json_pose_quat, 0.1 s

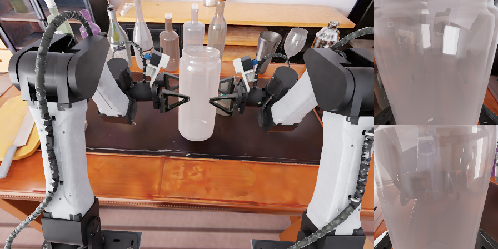R 385 -34 158, 6 100 2, 98 -5 -19, 91. L 384 49 163, 9 -100 2, -98 -9 17, 91. Camera -86 28 531, 68 2 -74, 5 -100 2
{"right": {"position": [0.385, -0.034, 0.158], "rotation": [0.538, -0.551, -0.430, -0.472], "gripper": 0.091}, "left": {"position": [0.384, 0.049, 0.163], "rotation": [0.524, 0.555, -0.426, 0.486], "gripper": 0.091}}

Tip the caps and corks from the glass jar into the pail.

{"right": {"position": [0.377, -0.015, 0.166], "rotation": [0.485, -0.465, -0.516, -0.531], "gripper": 0.088}, "left": {"position": [0.370, 0.036, 0.161], "rotation": [0.479, 0.487, -0.504, 0.529], "gripper": 0.080}}
